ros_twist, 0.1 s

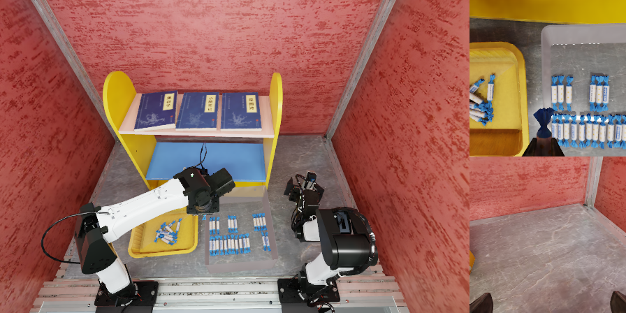R 372 -344 115, 95 -21 -23, -23 -97 -5, 93. L 235 44 177, 30 7 -95, 6 -100 -6, 11. Camera -118 -62 887, 63 0 -77, -1 -100 -1

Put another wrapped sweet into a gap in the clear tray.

right_twist: {linear: {x: 0.000, y: 0.000, z: 0.000}, angular: {x: 0.00, y: 0.00, z: 0.00}}
right_gripper: {position: 0.093}
left_twist: {linear: {x: 0.028, y: -0.128, z: -0.048}, angular: {x: 0.08, y: 0.00, z: 0.03}}
left_gripper: {position: 0.007}
